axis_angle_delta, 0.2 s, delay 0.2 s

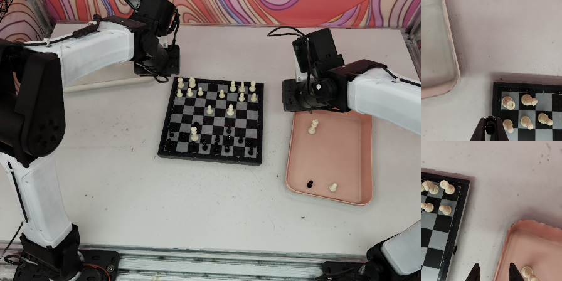R 374 -163 109, 57 8 -82, 13 -99 -1, 25. L 463 151 101, 53 -5 -85, 0 -100 6, 7. Camera -126 1 708, 53 4 -85, 5 -100 -1

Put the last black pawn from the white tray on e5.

right position: -2.2 -4.8 -0.5; rotation: -0.02 -0.47 0.88 5.8; gripper: 2.6
left position: -4.5 -4.6 1.5; rotation: -0.16 -0.17 0.97 12.6; gripper: 0.0
